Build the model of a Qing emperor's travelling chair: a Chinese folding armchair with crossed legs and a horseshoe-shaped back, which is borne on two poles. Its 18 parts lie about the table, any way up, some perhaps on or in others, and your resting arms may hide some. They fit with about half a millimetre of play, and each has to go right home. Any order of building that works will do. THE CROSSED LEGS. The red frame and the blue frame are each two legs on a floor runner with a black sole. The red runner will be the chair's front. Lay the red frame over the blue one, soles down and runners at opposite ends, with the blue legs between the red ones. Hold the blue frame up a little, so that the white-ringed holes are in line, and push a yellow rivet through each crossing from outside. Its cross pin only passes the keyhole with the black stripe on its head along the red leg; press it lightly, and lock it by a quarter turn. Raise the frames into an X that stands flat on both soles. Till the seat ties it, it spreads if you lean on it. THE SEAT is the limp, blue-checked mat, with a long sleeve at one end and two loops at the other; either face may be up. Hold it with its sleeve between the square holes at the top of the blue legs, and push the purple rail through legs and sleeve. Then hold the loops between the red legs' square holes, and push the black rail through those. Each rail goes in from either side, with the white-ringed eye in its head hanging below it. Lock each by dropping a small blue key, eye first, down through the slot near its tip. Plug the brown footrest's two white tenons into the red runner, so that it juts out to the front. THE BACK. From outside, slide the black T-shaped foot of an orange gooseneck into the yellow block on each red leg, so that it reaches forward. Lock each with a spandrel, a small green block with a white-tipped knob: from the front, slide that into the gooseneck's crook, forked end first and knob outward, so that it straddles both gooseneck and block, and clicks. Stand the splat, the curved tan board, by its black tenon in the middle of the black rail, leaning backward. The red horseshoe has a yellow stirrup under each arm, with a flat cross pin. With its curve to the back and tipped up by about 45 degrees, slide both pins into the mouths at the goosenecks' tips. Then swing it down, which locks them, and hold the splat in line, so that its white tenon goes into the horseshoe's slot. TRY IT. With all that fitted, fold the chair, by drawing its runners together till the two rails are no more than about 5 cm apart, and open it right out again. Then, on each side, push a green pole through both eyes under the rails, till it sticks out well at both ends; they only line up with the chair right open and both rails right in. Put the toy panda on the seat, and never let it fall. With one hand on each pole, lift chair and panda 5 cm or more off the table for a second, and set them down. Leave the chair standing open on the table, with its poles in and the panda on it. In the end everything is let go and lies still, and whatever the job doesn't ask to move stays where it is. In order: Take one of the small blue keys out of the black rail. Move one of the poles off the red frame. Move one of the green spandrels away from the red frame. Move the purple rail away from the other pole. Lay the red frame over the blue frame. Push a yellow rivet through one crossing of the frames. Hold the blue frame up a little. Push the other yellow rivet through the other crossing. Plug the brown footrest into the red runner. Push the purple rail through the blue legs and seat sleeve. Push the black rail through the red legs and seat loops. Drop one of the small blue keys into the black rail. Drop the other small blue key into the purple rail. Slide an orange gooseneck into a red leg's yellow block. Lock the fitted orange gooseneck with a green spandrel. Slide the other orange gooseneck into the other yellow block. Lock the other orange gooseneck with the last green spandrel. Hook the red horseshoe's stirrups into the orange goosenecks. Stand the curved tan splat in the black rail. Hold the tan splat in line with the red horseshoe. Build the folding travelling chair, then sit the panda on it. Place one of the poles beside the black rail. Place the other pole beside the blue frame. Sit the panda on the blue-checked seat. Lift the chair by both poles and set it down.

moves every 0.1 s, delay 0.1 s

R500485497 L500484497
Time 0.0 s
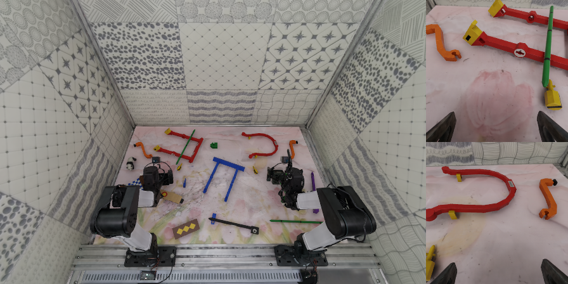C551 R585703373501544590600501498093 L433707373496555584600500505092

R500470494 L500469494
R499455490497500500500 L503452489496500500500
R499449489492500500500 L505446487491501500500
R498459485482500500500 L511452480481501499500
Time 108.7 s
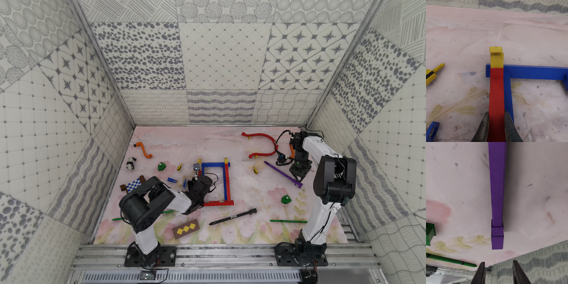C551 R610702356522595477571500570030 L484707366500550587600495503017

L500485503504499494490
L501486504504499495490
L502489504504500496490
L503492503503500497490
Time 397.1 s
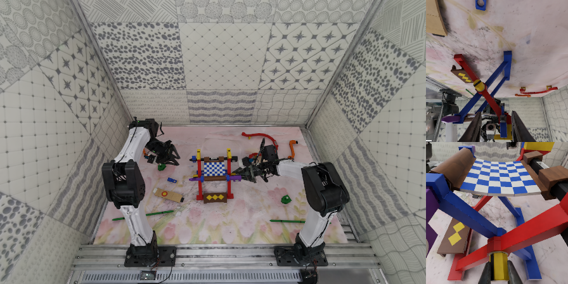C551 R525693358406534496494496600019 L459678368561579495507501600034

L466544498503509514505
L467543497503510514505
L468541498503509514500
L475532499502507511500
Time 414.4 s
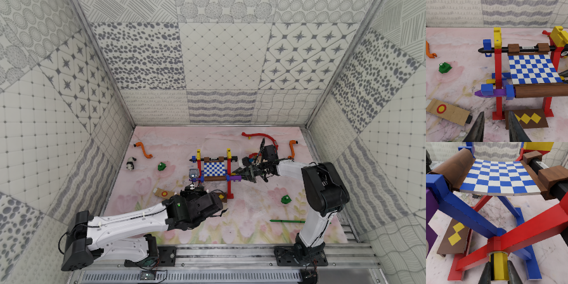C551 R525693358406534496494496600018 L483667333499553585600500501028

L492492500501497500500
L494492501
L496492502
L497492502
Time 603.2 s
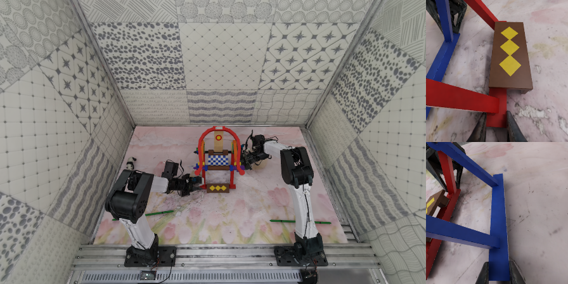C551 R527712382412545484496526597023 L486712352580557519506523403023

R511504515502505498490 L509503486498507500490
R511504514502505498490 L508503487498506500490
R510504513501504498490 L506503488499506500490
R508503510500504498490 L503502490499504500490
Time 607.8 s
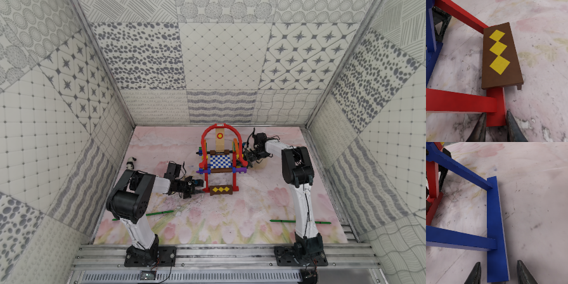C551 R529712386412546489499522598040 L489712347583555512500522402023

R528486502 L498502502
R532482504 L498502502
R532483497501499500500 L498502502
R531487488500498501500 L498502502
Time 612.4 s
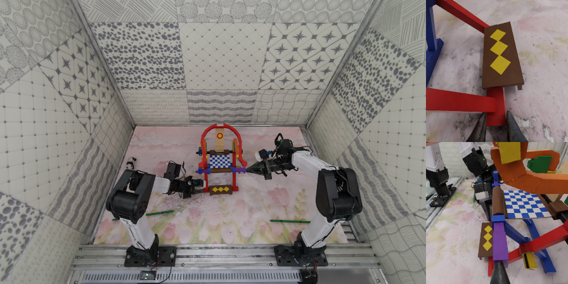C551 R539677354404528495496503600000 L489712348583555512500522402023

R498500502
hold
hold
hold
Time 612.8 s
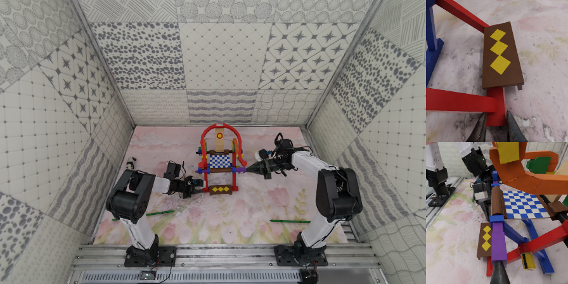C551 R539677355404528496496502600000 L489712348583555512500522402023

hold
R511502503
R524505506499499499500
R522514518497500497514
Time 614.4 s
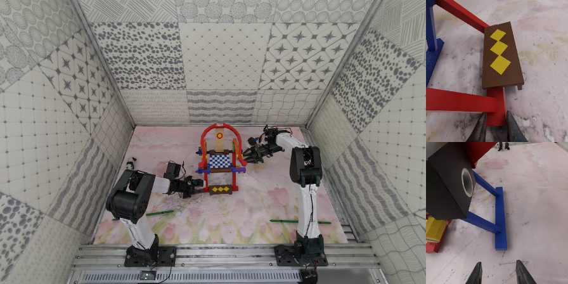C551 R540699386410543489493511599038 L489712348583555512500522402023

R505522501488502495500
R503520496489502496500
R501519494490502497500
R501519495491502497500
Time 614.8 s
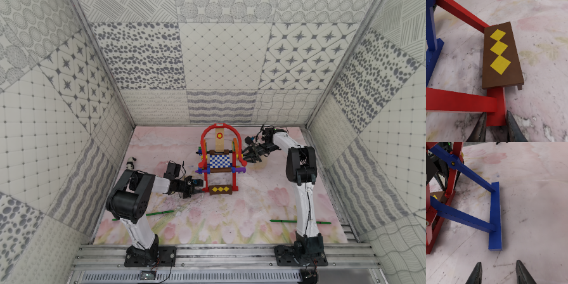C551 R538703389412545487493516598038 L489712348583555512500522402023

R502521495492502497500
R503521496492502497500
R503521496492503497500
R504520497493503498500
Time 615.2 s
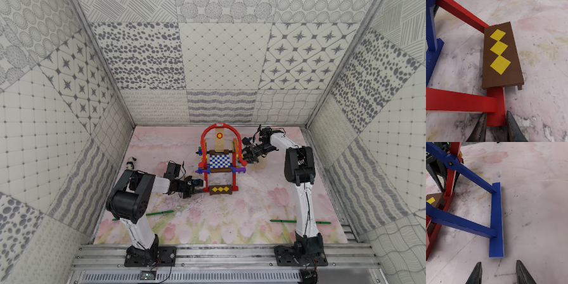C551 R535704388412546486493517598038 L489712348583555512500522402023

R507519496493503498500
R509514498494502498500
R510512499494502498500
R510511498494502498500
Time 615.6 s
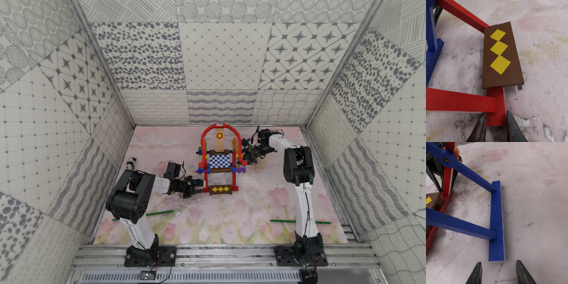C551 R534706388412546486493518598038 L489712348583555512500522402023

R511511498494502498500
R510511498494502498500
R508509498495501498500
R506505500497501499500
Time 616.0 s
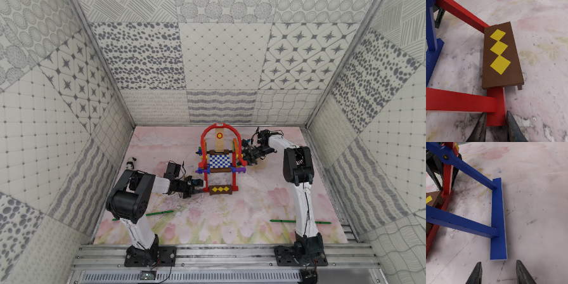C551 R534708387413546484494522597038 L489712348583555512500522402023

R504500501
R502498501
R500498501
R499498501
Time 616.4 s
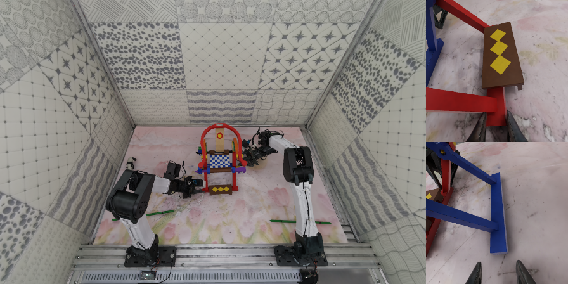C551 R536709387413546484495525597038 L489712348583555512500522402023

R500498501
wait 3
R494502499
R489505499
R486507498
R486508497
R487505496
R488503497
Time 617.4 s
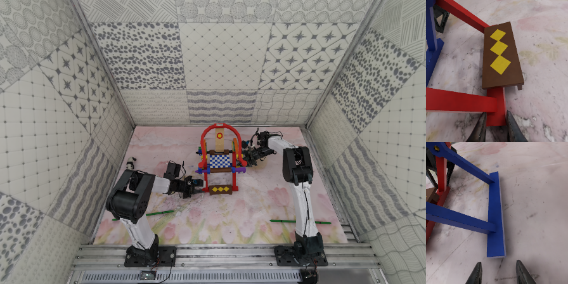C551 R534711387413546484495524597038 L489712348583555512500522402023

R489503498
R489503497
R487503496500501500500
R488502496
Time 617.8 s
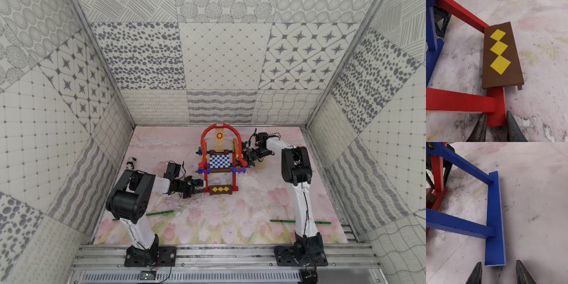C551 R532713387413547485496524597038 L489712348583555512500522402023

R491499498
R493497499
R495497498
R495497497
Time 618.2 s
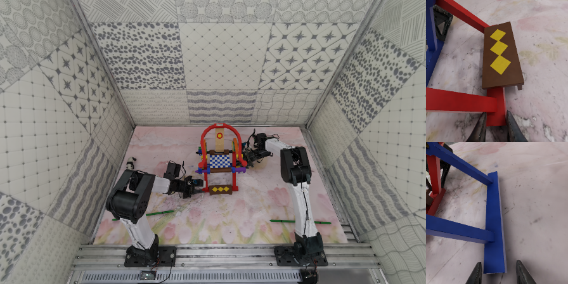C551 R530714387412546485496525597038 L489712348583555512500522402023

R496497497
R496497497
R497497498
R499497500
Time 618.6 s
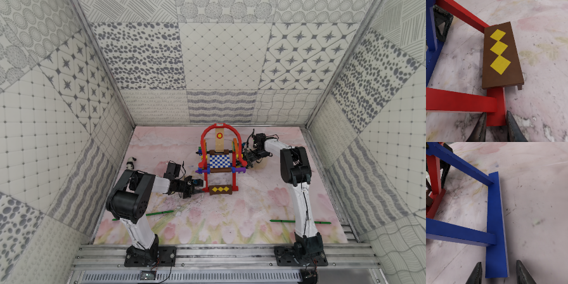C551 R529714386413546485496525597038 L489712348583555512500522402023

R500497501
R501497501
R501497501
R501497501
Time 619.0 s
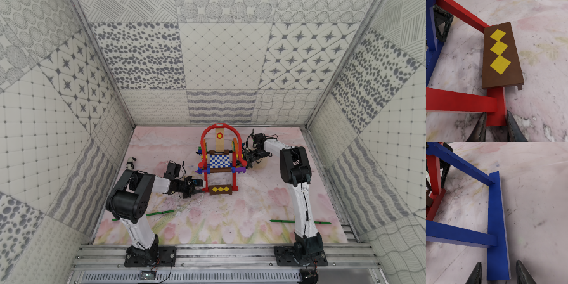C551 R529714386413547485497525597038 L489712348583555512500522402023

R501498501
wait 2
R500499501500500501462 L500500500500500500490
R500499500500500501462
R500499501500500501477
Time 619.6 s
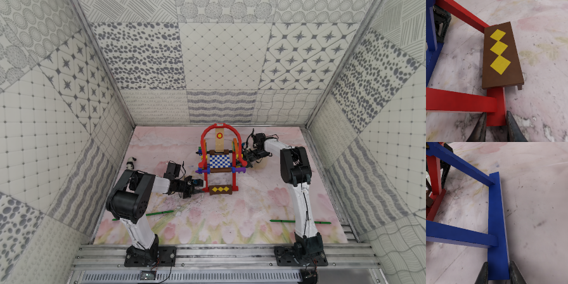C551 R529714386413547485497524597024 L489712348583555512500522402023

R500499501500500501477
R500499500500500501477
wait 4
R500498497498500501490 L500500504502498501490
R500496494495499501490 L500499508503496501490
R500496492494499501490 L500499510505495502490
R500495491492500501490 L499499512506494502490
R500494488491500501490 L499498513507495502490
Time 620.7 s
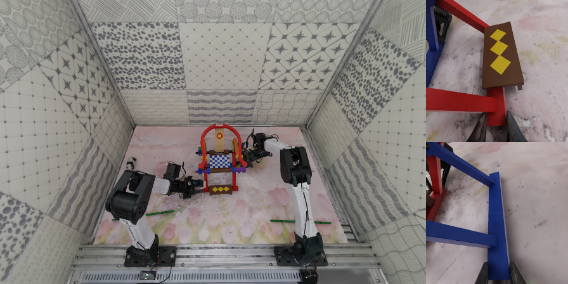C551 R529713385413547485496525597024 L489712348583555514501523403023

R499494487489500501490 L499498513508496502490
R499493485488500501490 L499496516509497502490
R500492483487501501490 L499495519511497502490
R500491482486501501490 L499494522512497502490
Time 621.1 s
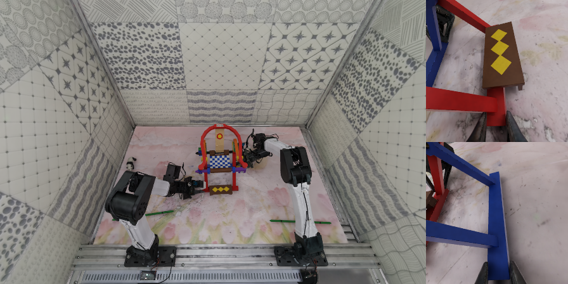C551 R530713385414547483496527596024 L489712348583554516502526403023

R500491480485501501490 L498493525514497502490
R500490478483501501490 L498492528516497502490
R499490477483501502490 L499491529517497502490
R499489476483501502490 L498491531518497502490
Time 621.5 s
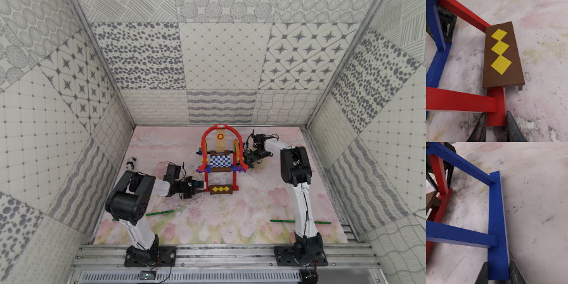C551 R530713383414547482497531595024 L489712349582554518501530405023

R498488476483501502490 L498490533518497501490
R498488475483501502490 L497489535519497501490
R497487475483501502490 L496489536519496501490
R496487477485500503490 L496488534517496501490
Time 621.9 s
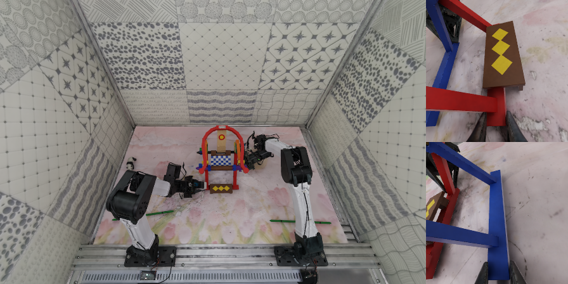C551 R531713380414546479498538593024 L490712350582553521500536407023

R495487477485500503490 L496488535517495501490
R494487477485500503490 L495487536517495501490
R494487479486499503490 L495487535516495500490
R493487482488499503490 L495489531513494500490
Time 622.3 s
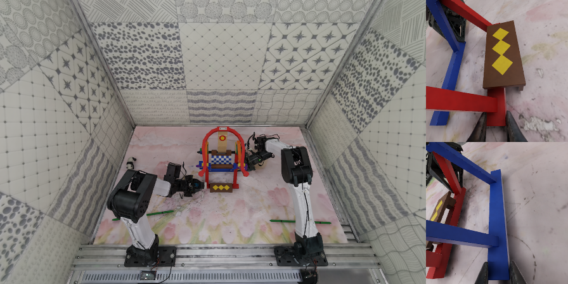C551 R532713378414546477500544590024 L490712352582552523499543409023

R492488484490499503490 L494491529511494500490
R492488486492499504490 L494491527509494500490
R492488487492499504490 L494491526508494500490
R492488487493499504490 L494492525508494500490
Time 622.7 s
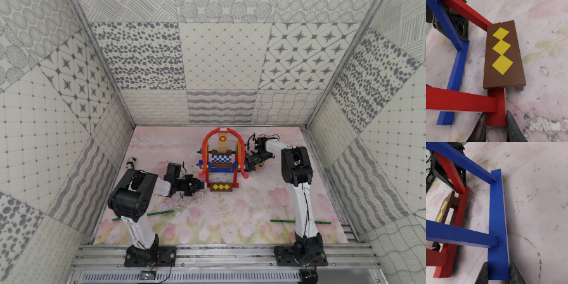C551 R532713377414545476500546589024 L490712353582551525498545411023

R492488487493499504490 L494492525508494500490
R492489488493499504490 L494491525508494500490
R492489489494499504490 L494491524507494500490
R492490491495499504490 L494492523506494499490
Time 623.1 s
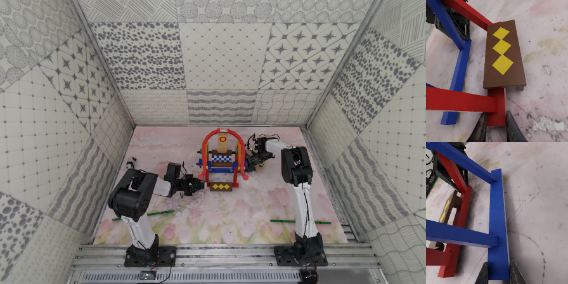C551 R532713376414545475500549587024 L490712354582551526498548412023

R492490493497499504490 L495492520504494499490
R493491496499500504490 L496492517503495499490
R495493500500500504490 L497493512501496499490
R498494502502500503490 L500493506
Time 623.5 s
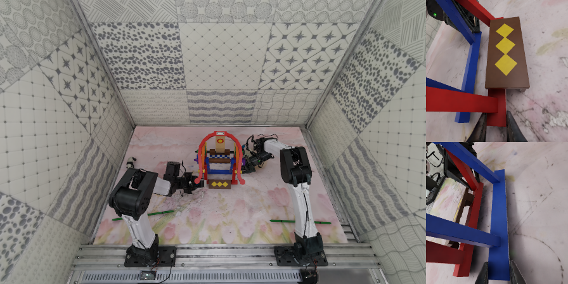C551 R531712373414543472499553585024 L488712358580551531501552414023

R500495505503500503490 L502493502
R501496506504500502490 L503494500500501497490
R502497507505500502490 L504494498500502497490
R502497507504500502490 L504494498501503497490
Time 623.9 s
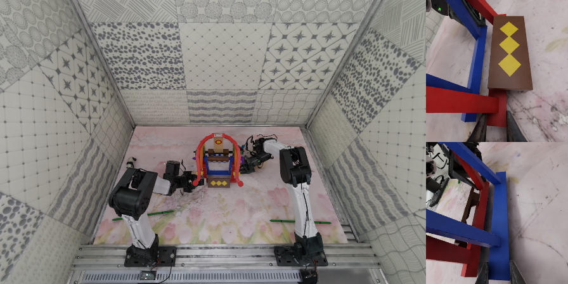C551 R530711372414541471498556583023 L487712360578552534503551414023

R502498506504500501490 L504494498501503497490
R502498506503501501490 L504495498501502498490
R502500504 L504496497501503498490
R502500503 L504496497501503498490
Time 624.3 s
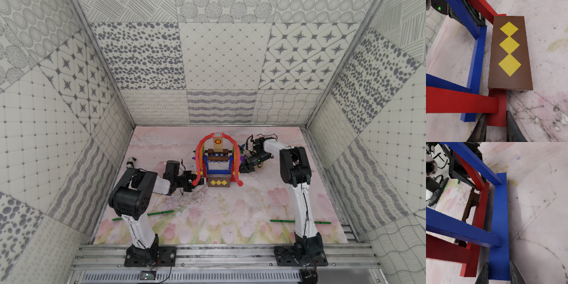C551 R529710373413541471497553584023 L487711361578551535504551414022

R502500503 L504496497501503498490
R502500503 L504496497501503498490
R502501502 L503496497501503498490
R502501502 L503496497501503498490
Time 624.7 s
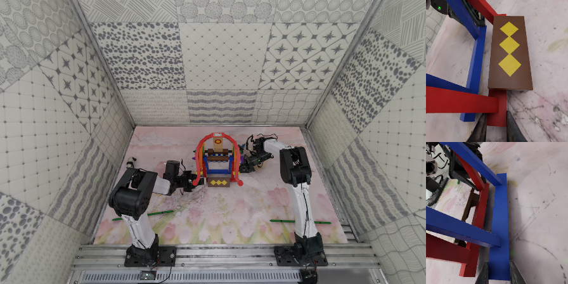C551 R529710373413541472497553585023 L487711361578551535504551414022

R501501501 L503496497501503498490
L503497497501503498490
L503497497501502498490
L504497497501502498490
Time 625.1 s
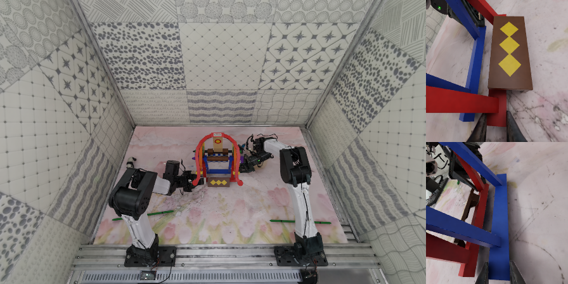C551 R529710374413540472497552585023 L487711361579551535504551414022

L504497497
L503497497
L503497498
R500501502502500499490 L503498495499502499490
R500502504504500499490 L503499492496503498490
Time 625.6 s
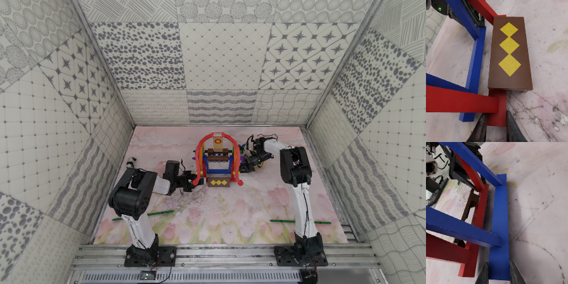C551 R529710374413540472497552585023 L487711360579551534504551414022

R500502507505500499490 L503500490494503498490
R500503508506501499490 L503501488493503499490
R500503509507501499490 L503501488492502499490
R501503509507501499490 L503500488492503499490
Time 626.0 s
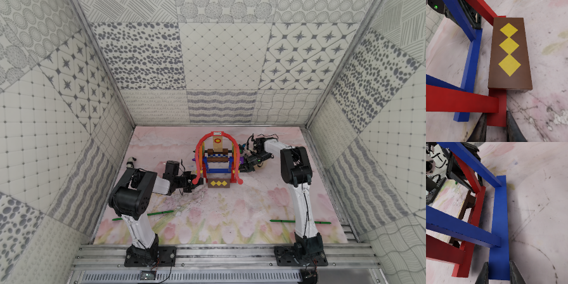C551 R530710375412541474497548588023 L487711359580551532505547412022

R501502511507501498490 L503499487492503499490
R501504511506501498490 L503500485491503500490
R501505511506501498490 L503500484491503500490
R501506512506501497490 L503501483491503500490
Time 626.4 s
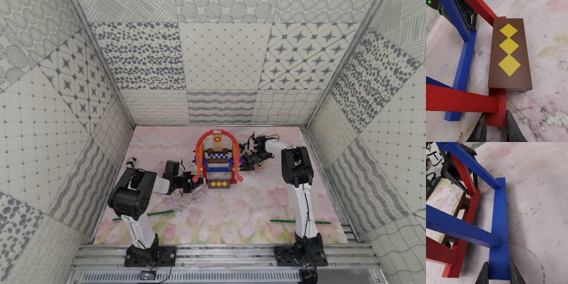C551 R530710377412541478497542591023 L487712358580552529505542410022

R501506513507501497490 L503501482491504500490
R501506513507502497490 L503502481491504500490
R502507514508502497490 L503503479490505500490
R502508514508502497490 L503503478490505500490
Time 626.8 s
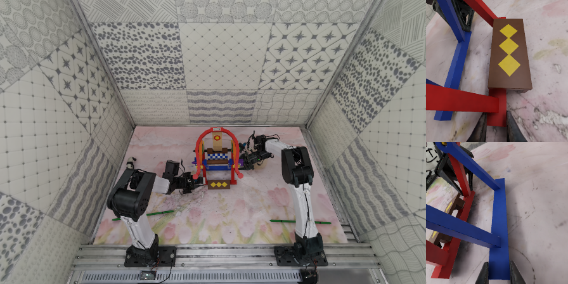C551 R529710380411542480496536593023 L487712356580553527506537407022

R502509515507502496490 L503504478490505500490
R502510515507502496490 L503505477489505500490
R503510511505502495490 L503504480491505501490
R504511508503502495490 L503504481493505501490
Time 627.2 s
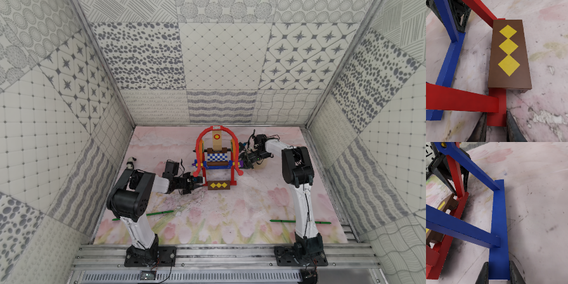C551 R529710382411542483496529596023 L487712355581554524507532406022

R504511506501502495490 L503504482494505501490
R504511505500502495490 L503504482495505501490
R504511505500502495490 L503504483495505501490
R504511505500502495490 L503504483495505501490
R503511505500502495490 L503504483495505501490
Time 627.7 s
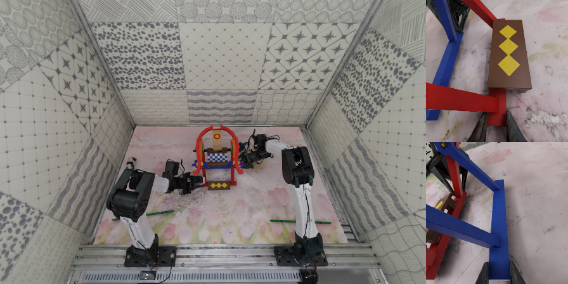C551 R529710382411542484496528596023 L487712355581554523506530405022

R503510505500502494490 L503504484496505501490
R503509506500502495490 L503503486497504501490
R503509505499502495490 L502503488498504501490
R503508504499502495490 L502503490499504501490
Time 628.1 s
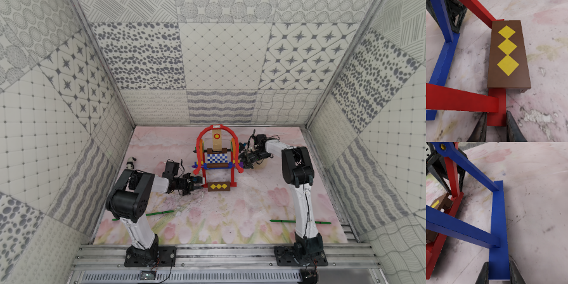C551 R529710382411542484496526596023 L487712353581555520506527404022

R504508504498502495490 L502503493500504501490
R504508503498502495490 L501503495
R504507502497502495490 L501503497
R503507502498502496490 L500502498
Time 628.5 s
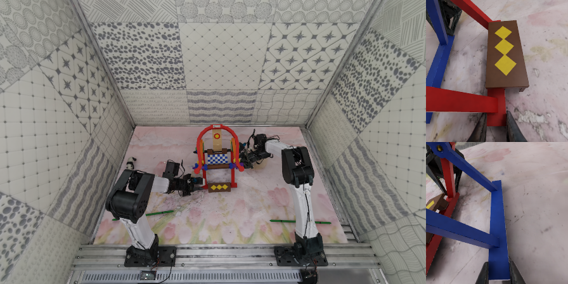C551 R529711383411543485496526597023 L488712351581555518503526404022

R503506502498502496490 L500502498
R503506501499501497490 L500502498
R503505501499501497490 L500502498
R503505502 L500502499
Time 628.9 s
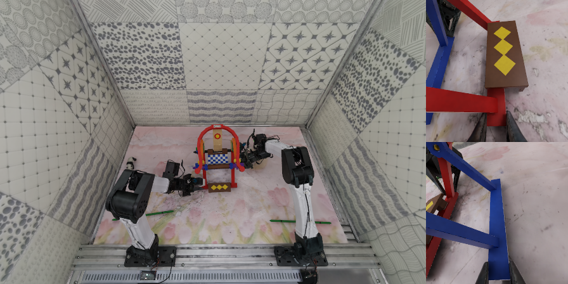C551 R529711383411544485497527596023 L488712351581555518502527404022

R503504502 L500502499
R503504502 L500502499
R503504502 L500502499
R503504502 L500502499
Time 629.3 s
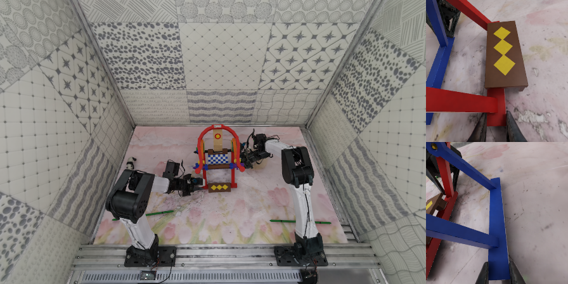C551 R529711383412545485498528596023 L488712351581555518502528404022

R503503502 L500502499
R502503502 L500502499
R502503501 L500502499
R502503501 L500502499
R502503501
R502503501
R502503501
R502502500
R502502500
R502502500
R501502500
R501502500
R501502500
R501502500
R501502500
R501502501501500500508 L500502498499499500508
R501502502 L500502497498499500500
R500502502502500500500 L499502496497499500500
R496497500502499502508 L496502498496498501500
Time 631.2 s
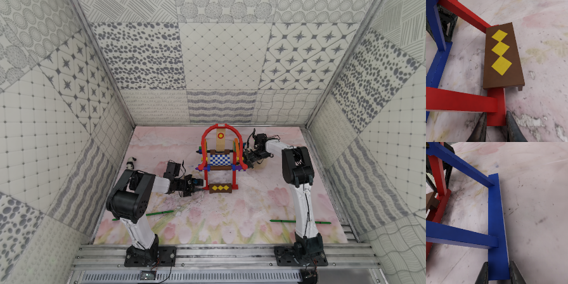C551 R531713385413547487501527596024 L489711349583554514499528404022

R491496496503497503500 L491503506496494503500
R490496495503497503500 L489504510497492504500
R490497496504497503500 L488505513497492505500
R500500500500500500500 L500500500500500500500
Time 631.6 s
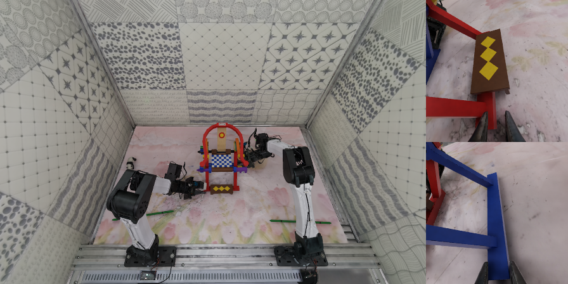C551 R532713386413548489502527596024 L491711345585552509495524403020

L500500500
L498501504
R498500499 L492503511500494503500
R496500497 L489504515500492504500
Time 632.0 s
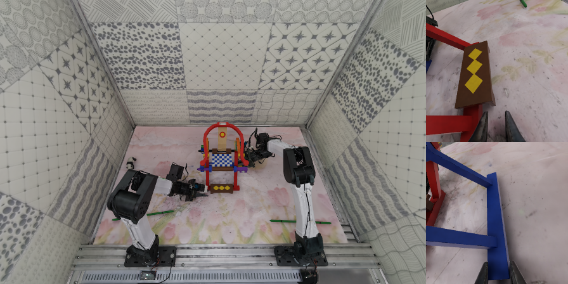C551 R532713387413548490504528596024 L493710341587548503489525404020

R496500497 L489505516499491505500
R496500497 L488506516499491506500
R496500497 L489506515499492506500
R496500497 L490506514500492506500
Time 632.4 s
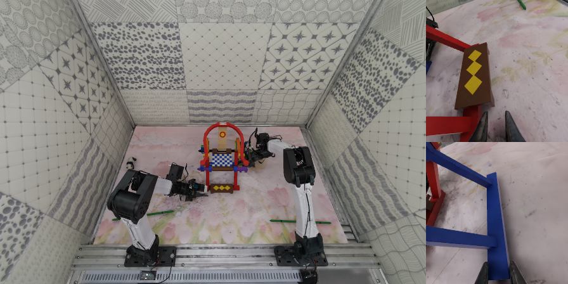C551 R533713387413548490504529596024 L493710342588548503490524404020

R496500497 L493504512500494505500
R497500497 L496503509501496503500
R497500498 L498500506501498502500
R497500498 L499499504
